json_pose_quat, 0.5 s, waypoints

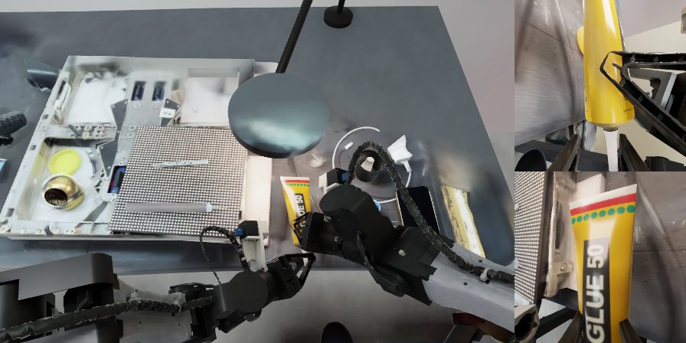R 231 -67 86, 46 49 -74, 5 -85 -53, 27. L 170 -69 68, 55 -76 -34, -5 -44 90, 37. Camera -1 4 710, 49 2 -87, 1 -100 -2
{"right": {"position": [0.231, -0.067, 0.086], "rotation": [0.274, -0.931, 0.043, -0.236], "gripper": 0.027}, "left": {"position": [0.170, -0.069, 0.068], "rotation": [0.513, 0.809, 0.130, 0.258], "gripper": 0.037}}

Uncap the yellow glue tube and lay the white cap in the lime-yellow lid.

{"right": {"position": [0.234, -0.072, 0.084], "rotation": [0.261, -0.934, 0.045, -0.239], "gripper": 0.000}, "left": {"position": [0.173, -0.076, 0.075], "rotation": [0.523, 0.801, 0.128, 0.260], "gripper": 0.038}}
